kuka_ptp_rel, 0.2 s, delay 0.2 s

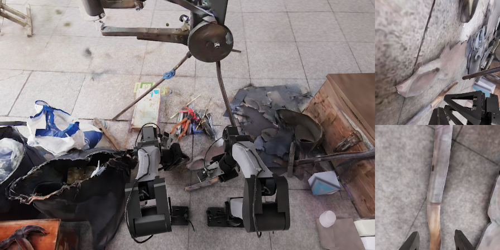R joints 5 73 39 -61 -15 -113, 149 -74 39, -13 26 -96, 89 46 1, 41. L joints 11 70 33 -45 49 -17, 207 51 77, 24 -72 -65, 30 -59 75, 0. Camera -154 39 933, 52 1 -86, 3 -100 0

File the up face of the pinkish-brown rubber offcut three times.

R: PTP_REL {A1 0.14, A2 0.00, A3 0.08, A4 -0.01, A5 0.01, A6 0.15}
R: GRIP(40.1)
L: PTP_REL {A1 0.06, A2 -0.22, A3 0.11, A4 -0.10, A5 -0.13, A6 0.16}
